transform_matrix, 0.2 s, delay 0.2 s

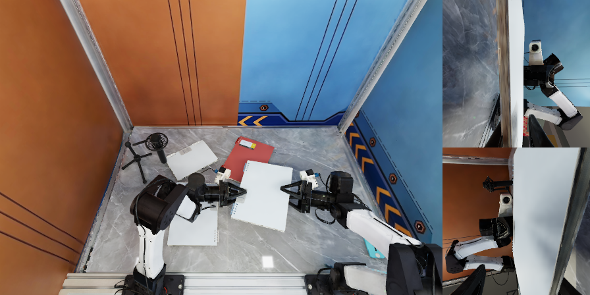R 268 -150 160, 33 91 -27, -9 -25 -96, 67. L 288 -1 127, 4 -100 -3, 0 -3 100, 24. Camera -111 77 890, 63 0 -77, 0 -100 0
right matrix: 0.941 -0.086 0.326 0.268 -0.337 -0.255 0.906 -0.150 0.006 -0.963 -0.269 0.160; gripper: 0.067
left matrix: 0.999 0.003 0.039 0.288 0.039 -0.027 -0.999 -0.001 -0.002 1.000 -0.027 0.127; gripper: 0.024

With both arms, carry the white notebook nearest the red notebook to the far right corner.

right matrix: 0.944 -0.079 0.321 0.267 -0.330 -0.254 0.909 -0.154 0.010 -0.964 -0.266 0.145; gripper: 0.002
left matrix: 0.999 -0.004 0.039 0.287 0.039 -0.025 -0.999 -0.001 0.005 1.000 -0.025 0.149; gripper: 0.094
